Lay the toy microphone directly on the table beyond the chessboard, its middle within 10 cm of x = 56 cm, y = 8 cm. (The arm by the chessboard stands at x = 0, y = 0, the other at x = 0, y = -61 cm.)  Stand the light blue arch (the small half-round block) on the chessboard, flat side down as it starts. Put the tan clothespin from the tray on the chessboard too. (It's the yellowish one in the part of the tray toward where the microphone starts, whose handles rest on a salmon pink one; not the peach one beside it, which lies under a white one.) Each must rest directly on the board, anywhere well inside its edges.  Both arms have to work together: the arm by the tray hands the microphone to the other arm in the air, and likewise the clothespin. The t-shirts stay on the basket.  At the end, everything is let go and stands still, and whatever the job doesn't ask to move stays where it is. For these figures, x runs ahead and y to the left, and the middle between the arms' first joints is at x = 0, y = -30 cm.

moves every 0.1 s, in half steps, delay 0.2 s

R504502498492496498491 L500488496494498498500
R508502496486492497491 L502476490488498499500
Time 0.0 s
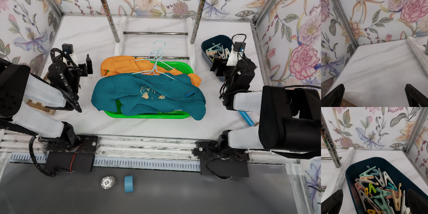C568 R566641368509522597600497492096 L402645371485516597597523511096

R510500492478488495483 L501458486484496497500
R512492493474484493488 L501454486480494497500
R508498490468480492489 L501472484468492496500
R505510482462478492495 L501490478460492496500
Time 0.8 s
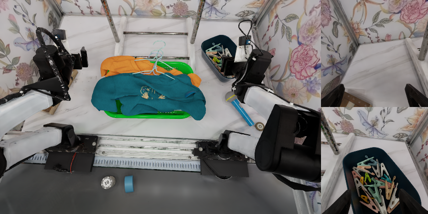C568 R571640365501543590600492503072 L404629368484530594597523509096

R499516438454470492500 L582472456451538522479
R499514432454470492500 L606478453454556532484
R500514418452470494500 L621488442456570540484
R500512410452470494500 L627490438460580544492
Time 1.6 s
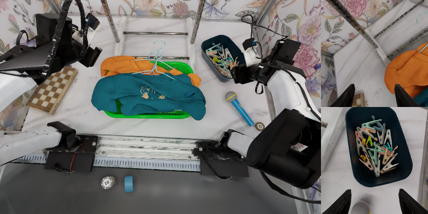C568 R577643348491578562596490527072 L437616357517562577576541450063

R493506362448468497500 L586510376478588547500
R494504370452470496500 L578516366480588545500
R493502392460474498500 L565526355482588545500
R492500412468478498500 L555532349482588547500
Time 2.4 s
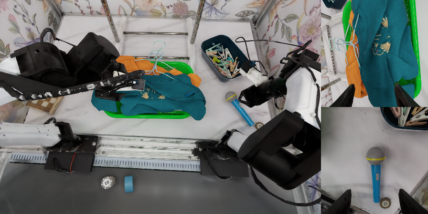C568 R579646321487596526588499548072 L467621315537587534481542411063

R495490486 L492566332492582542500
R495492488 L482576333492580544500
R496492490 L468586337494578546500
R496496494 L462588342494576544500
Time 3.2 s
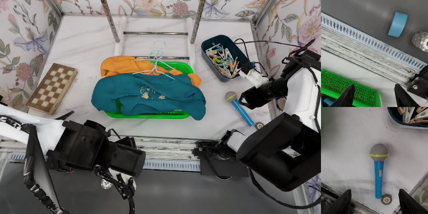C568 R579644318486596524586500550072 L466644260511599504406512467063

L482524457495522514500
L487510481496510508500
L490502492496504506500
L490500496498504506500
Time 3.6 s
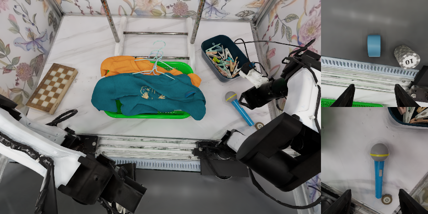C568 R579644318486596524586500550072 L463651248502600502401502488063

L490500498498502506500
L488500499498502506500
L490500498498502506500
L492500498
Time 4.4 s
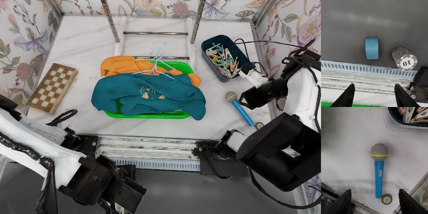C568 R579644318486596524586500550072 L463651247500600500401500490063

hold
hold
hold
hold
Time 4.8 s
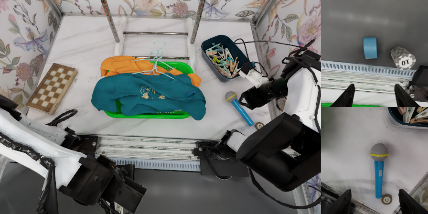C568 R579644318486596524586500550072 L462651247499600501401499490063

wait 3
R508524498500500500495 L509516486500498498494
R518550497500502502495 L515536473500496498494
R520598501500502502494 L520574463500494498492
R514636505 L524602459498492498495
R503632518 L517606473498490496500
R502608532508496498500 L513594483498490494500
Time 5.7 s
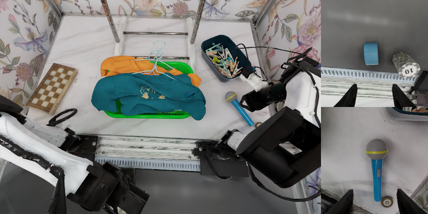C568 R581653317486596523588502548065 L463657244498600501401498490054

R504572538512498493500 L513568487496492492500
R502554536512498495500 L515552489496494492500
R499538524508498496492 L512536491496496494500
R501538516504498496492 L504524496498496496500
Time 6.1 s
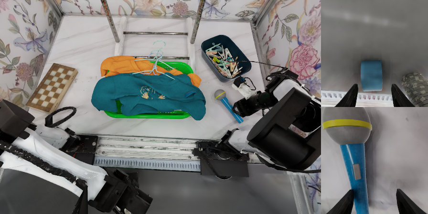C568 R581668319484596522588503548064 L464671242497600502401497488053

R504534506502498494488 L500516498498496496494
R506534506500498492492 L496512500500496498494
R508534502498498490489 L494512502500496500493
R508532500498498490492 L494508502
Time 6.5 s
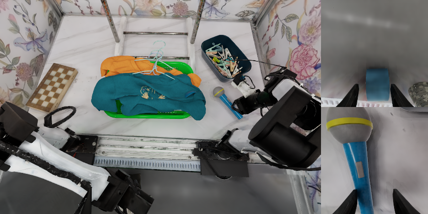C568 R580668321481595526588504548052 L466673241500600500401500488049

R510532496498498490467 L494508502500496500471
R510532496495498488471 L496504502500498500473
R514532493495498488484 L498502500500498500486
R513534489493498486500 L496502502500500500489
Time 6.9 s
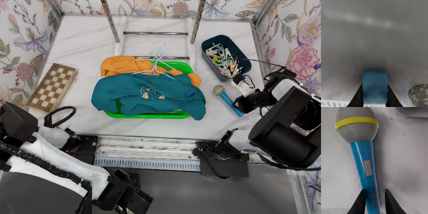C568 R579668323480594528588504548023 L465674241499600500401500487031

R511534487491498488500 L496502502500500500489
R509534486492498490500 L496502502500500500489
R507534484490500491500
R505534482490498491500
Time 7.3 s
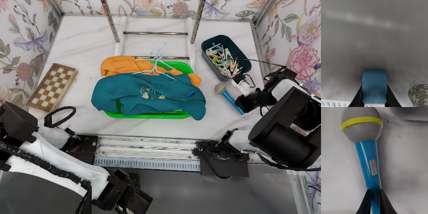C568 R580668324482594530588502548015 L465674241500600500401500486029

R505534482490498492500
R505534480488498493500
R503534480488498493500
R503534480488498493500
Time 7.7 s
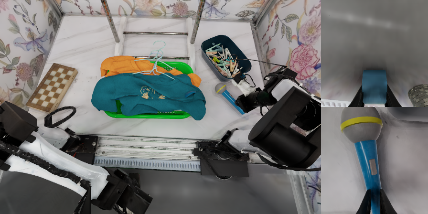C568 R580668324482594530588501548015 L465674241500600500401500486029

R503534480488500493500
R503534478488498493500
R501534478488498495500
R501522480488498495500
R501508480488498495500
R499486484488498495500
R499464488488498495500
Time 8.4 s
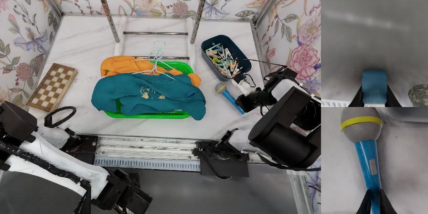C568 R581668324483594531588500548015 L465674241500600500401500486029

R486444507492490496520
R475434519494484498520
R463444522492480502530
R461454518488480505520
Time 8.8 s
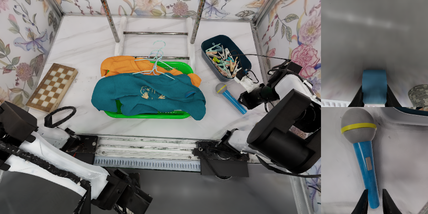C568 R582661326487595528586497550028 L465674241500600500401500486029

R464472510488482505520
R470484503486486505510
R478498493488492505505
R484504491490496504500
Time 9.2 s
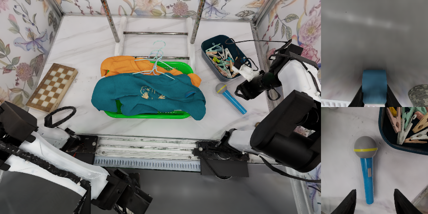C568 R578652332486595527580495559059 L465674241500600500401500486029

R487508489492498504500
R490508492494498502500
R490508494494498502500
R490508494494498502500
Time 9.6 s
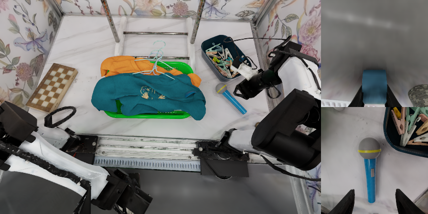C568 R577651331484596525579498561062 L465674241500600500401500486029

R492508494
R496506496
R498504496
R498502498
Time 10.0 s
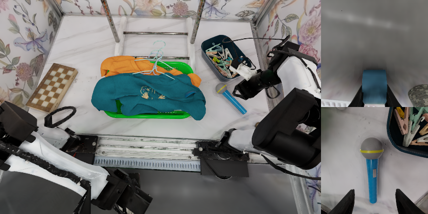C568 R576651331483596523579499561062 L465674241500600500401500486029

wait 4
R494532500500500500494
R488564503502500502494
R482594509500498502495
R485604523
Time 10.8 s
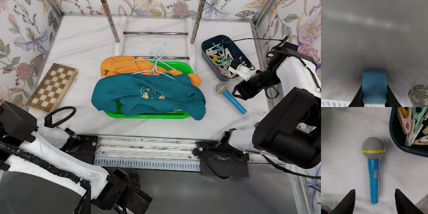C568 R575654330483596521579501562058 L465674241500600500401500486029

R494580536510500498500
R500558538514502495500
R503530530512504495495
R505516522510502496495
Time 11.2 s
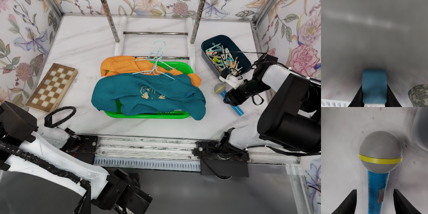C568 R572669330480597517578505563056 L465674241500600500401500486029

R507506516508502498493
R504504510506502498495
R502504504504500498493
R502504502502500500495
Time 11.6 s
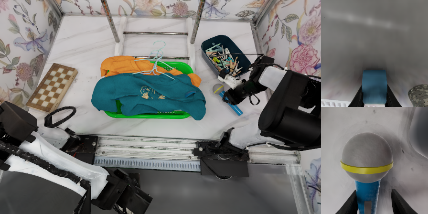C568 R572671333482596521578502562048 L465674241500600500401500486029

R502502500502500500470
R502500502502500500472
R500500500502500500485
R500500500500500500486
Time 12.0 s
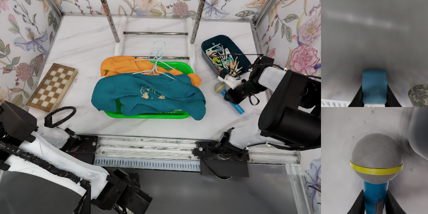C568 R572672333482596521579501562029 L465674241500600500401500486030

R500500500500500500486
R500500500500500500486
R500480498 L500474500
R498462494 L500448500
R495424488 L501398512502494502490
R495390488 L509350520500488498490
R488362495504502502490 L517332557498468494490
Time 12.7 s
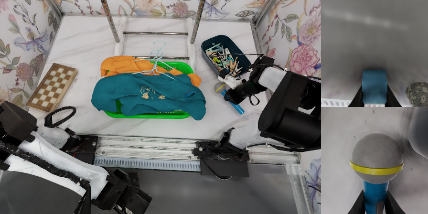C568 R572670332482596521579501562029 L464673242498600502401498486030

R476352491500506506490 L511342602500450496490
R450362500497514518490 L491374645502432504490
R425374514497522528490 L480394657502426508490
R403390529498530540490 L468406658502422506490
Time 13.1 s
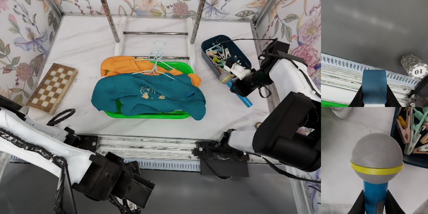C568 R572651334484595527579496561029 L468651251502600499405502468030

R392398537500536548490 L461408654502424502490
R382406544499540556490 L447414651502424498490
R376414548499540560490 L437418649502424498490
R382428544497536560490 L419428644502424498490
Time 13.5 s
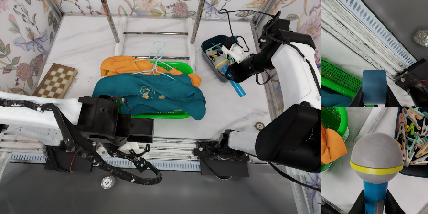C568 R559635340474592530585507552029 L465640277499600500429499430030

R392438541497532556490 L409434639502426498490
R400440541497530554490 L394446627502428498490
R398438543497526554490 L386452620504430498490
R396436539499522554490 L383464604504436498490
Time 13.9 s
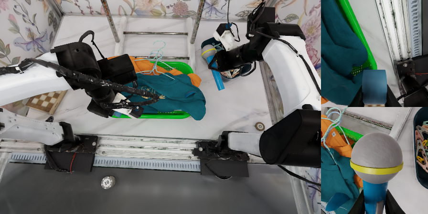C568 R542628344457584532587530538029 L453632303498600499470498404030

R396436537499520552490 L384472592506442498490
R395440531497518552490 L388480576508448498490
R397446523493516554490 L389486567508452498490
R387450514487514557490 L375500562508446500490
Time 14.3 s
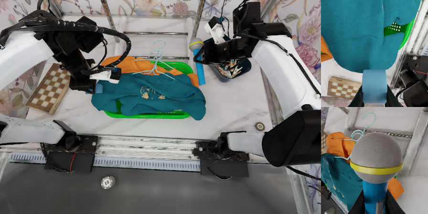C568 R527623348443575534582551527029 L433630321499600497514497401029

R378448508483512561490 L361514561508438500490
R370440502481510563490 L348530553506432502490
R370436498479508565490 L344540546506432502490
R378436494477506563490 L343548532508432504490
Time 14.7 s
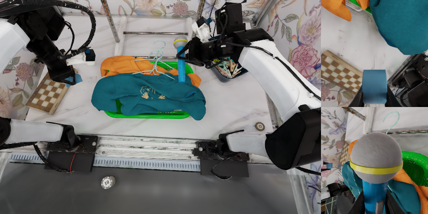C568 R510621348429563531569571515029 L412632330501600497551497414029

R385434490477504559490 L341554522508430506490
R408438495482502551490 L342560510508428506490
R428442498488502543490 L342566504508428508490
R454450504497502530490 L380582506508446510490
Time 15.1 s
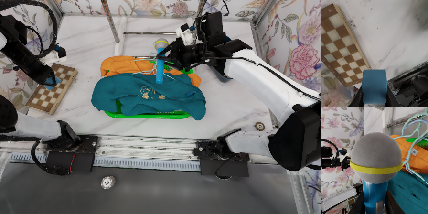C568 R493618344416548524549587500029 L386642332503600496583495445029

R472456507503500520490 L418594510508466510490
R484460509507498514490 L455580518509486512490
R488466507509498512490 L465558524511494511490
R488468507510498509490 L467536528513496513490
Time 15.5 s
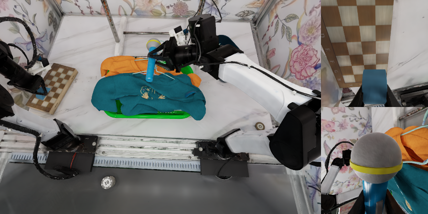C568 R487615343411540523539592493029 L371658329506600495595493471029

R490468506510496509490 L469526524511498511490
R492472504510496508490 L473514517506498510490
R494478502508498504490 L475504515506498508490
R496484502 L479496511504498508490
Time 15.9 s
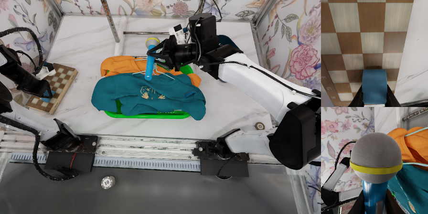C568 R486613344410537524536593494029 L370666331504600497596496472030

R496488502 L479496511504498506490
R498488502 L479496511504498506490
R498492502 L478496509504498506490
R500496502 L480496509502500506490
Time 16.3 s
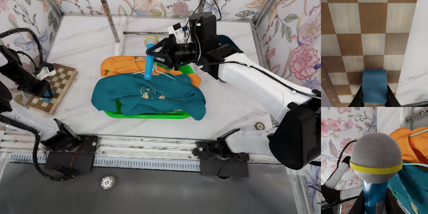C568 R485612344409535523535593496029 L370666331504600498596496472029

L484496509502500506490
L488496507
L488496507
L492496506
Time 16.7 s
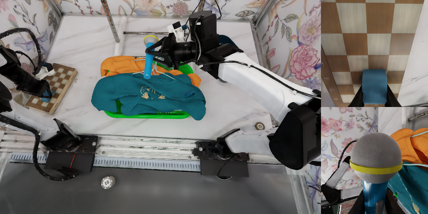C568 R485611344409535523535594497029 L369666331502600499596497473029

L494496504
L496496504
L498496502
L500496502
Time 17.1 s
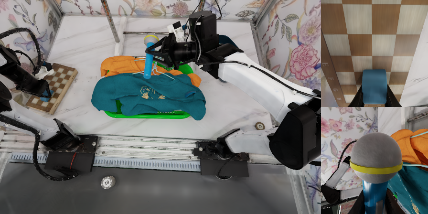C568 R485611344409535524535594497029 L368667332501600499596499473029

L502496500
L502496498
L502498498
hold
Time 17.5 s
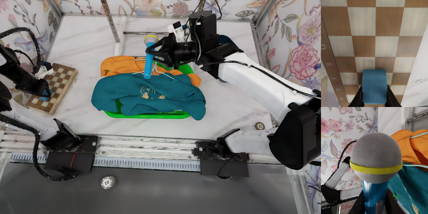C568 R485611344410535524535593497029 L367666332500600500596500473029

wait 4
L502498498500500500528
L502496498500500500528
L502494498500500500519
L502492498
L502462500
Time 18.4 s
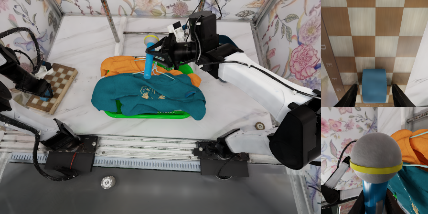C568 R485611344410535524536593497029 L367666332500600500596500473056

L500434500
L528394509506496494500
L561370513509492484500
L621384516512484465506
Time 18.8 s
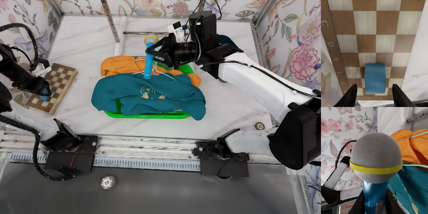C568 R485611344410535524536593497029 L366661333500600500596500473056

L669410522516476449506
L701432514513472435500
L705434514513468429500
L701428512510466425500
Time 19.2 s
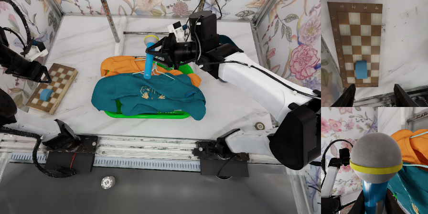C568 R485611344410535524536593497029 L381643338511599510597492475061

L701424508508466422500
L700424500504470418500
L698424492500472416500
L690422489496476416500
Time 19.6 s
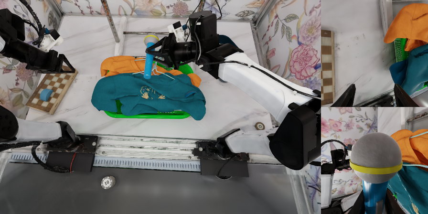C568 R485611344410535524536593497029 L411631341539590520592464482061

L680420489494478418500
L666418488490482422500
L654420486488486424500
L643416485488488428500
